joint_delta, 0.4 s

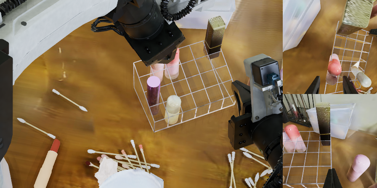R joints 9 123 41 65 -25 -7, 454 -82 47, 79 56 -26, 58 -82 1, 1. L joints -19 123 106 -53 8 25, 462 47 102, 27 -24 -93, -70 -71 -2, 37. Camera -14 -44 765, 50 13 -86, 25 -97 0

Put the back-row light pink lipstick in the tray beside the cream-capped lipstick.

R500497501484500499499 L501521500497500501501
